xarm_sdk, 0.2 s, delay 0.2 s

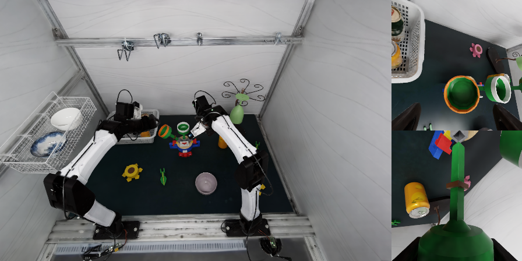R 442 -129 253, 59 -6 -81, 67 59 44, 75. L 424 160 276, 65 -40 -65, -5 -87 49, 87. Camera -135 -60 882, 65 -1 -76, -2 -100 0
right.set_servo_cartesian([441.5, -129.4, 252.6, 151.2, 23.0, 119.4])
right.set_gripper_position(715)
left.set_servo_cartesian([423.7, 159.5, 276.1, 142.7, -35.5, 20.8])
left.set_gripper_position(839)

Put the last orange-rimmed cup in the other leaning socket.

right.set_servo_cartesian([445.5, -125.3, 241.2, 151.1, 23.8, 118.2])
right.set_gripper_position(328)
left.set_servo_cartesian([419.4, 139.6, 248.6, 140.0, -20.6, 0.0])
left.set_gripper_position(849)
